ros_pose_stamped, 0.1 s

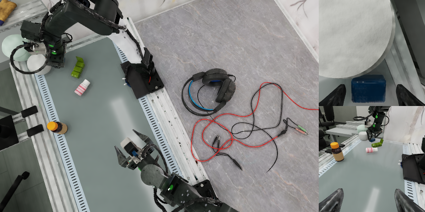R -188 44 139, -32 92 -24, 94 34 1, 81. L -347 523 28, -32 13 -94, 38 92 0, 75. Camera -106 -60 876, 10 23 -97, 91 -41 0
right_pose: {position: {x: -0.1878, y: 0.0440, z: 0.1390}, orientation: {x: -0.450, y: -0.645, z: -0.361, w: 0.501}}
right_gripper: {position: 0.0813}
left_pose: {position: {x: -0.3467, y: 0.5228, z: 0.0280}, orientation: {x: -0.193, y: -0.965, z: -0.034, w: 0.172}}
left_gripper: {position: 0.0745}

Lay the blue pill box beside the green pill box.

right_pose: {position: {x: -0.1878, y: 0.0439, z: 0.1389}, orientation: {x: -0.450, y: -0.646, z: -0.360, w: 0.501}}
right_gripper: {position: 0.0805}
left_pose: {position: {x: -0.3471, y: 0.5200, z: 0.0189}, orientation: {x: -0.190, y: -0.969, z: -0.027, w: 0.157}}
left_gripper: {position: 0.0740}
